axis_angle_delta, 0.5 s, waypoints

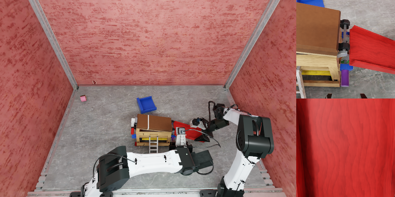R 325 -240 44, 1 66 -75, 100 -2 -1, 84. L 222 -101 158, 82 0 -57, 1 -100 1, 26. Camera -101 51 885, 63 -2 -77, -1 -100 1

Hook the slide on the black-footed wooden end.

right rotation: 0.73 -0.33 0.60 0.4; gripper: 9.4
left position: 0.0 2.4 1.7; rotation: -0.64 0.17 0.75 0.4; gripper: 4.8
